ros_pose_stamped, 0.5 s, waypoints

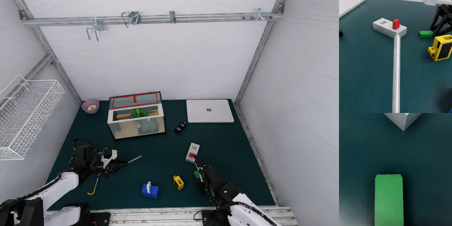R 167 -222 17, 53 19 -82, 34 -94 0, 35. L 213 145 125, 24 -93 -26, -97 -25 0, 16. Camera -129 -75 856, 67 0 -74, -2 -100 -2
right_pose: {position: {x: 0.1670, y: -0.2216, z: 0.0172}, orientation: {x: -0.941, y: -0.165, z: -0.292, w: 0.052}}
right_gripper: {position: 0.0354}
left_pose: {position: {x: 0.2133, y: 0.1450, z: 0.1245}, orientation: {x: 0.629, y: -0.487, z: 0.478, w: 0.373}}
left_gripper: {position: 0.0159}

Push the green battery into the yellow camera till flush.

right_pose: {position: {x: 0.1736, y: -0.2165, z: 0.0192}, orientation: {x: -0.935, y: -0.172, z: -0.306, w: 0.061}}
right_gripper: {position: 0.0362}
left_gripper: {position: 0.0000}
